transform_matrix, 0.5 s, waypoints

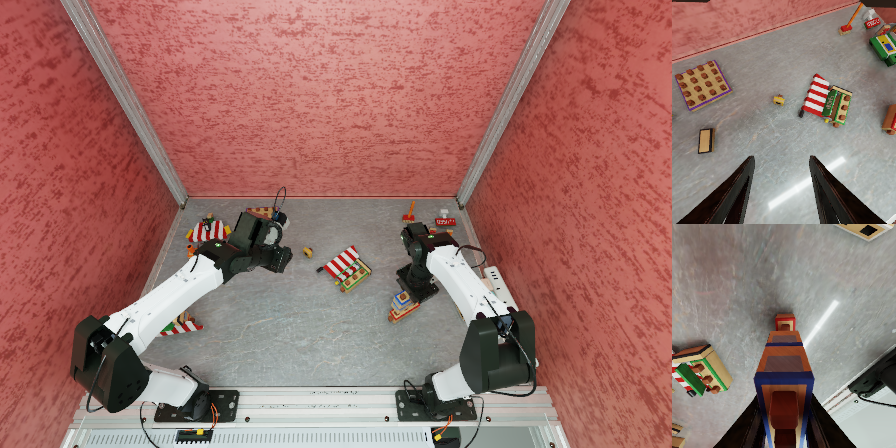R 252 -259 118, 1 0 -100, -87 -49 0, 31. L 343 107 194, 55 -32 -77, -45 -89 5, 57. Camera -122 -36 893, 63 -1 -77, -1 -100 1
right matrix: 0.492 -0.870 0.008 0.252 -0.870 -0.492 -0.005 -0.259 0.008 -0.004 -1.000 0.118; gripper: 0.031
left matrix: 0.701 -0.449 0.554 0.343 -0.319 -0.892 -0.320 0.107 0.638 0.048 -0.768 0.194; gripper: 0.057

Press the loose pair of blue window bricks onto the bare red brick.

right matrix: 0.499 -0.866 0.002 0.254 -0.866 -0.499 -0.002 -0.261 0.003 0.000 -1.000 0.094; gripper: 0.018
left matrix: 0.696 -0.460 0.551 0.342 -0.330 -0.887 -0.324 0.107 0.638 0.044 -0.769 0.194; gripper: 0.058
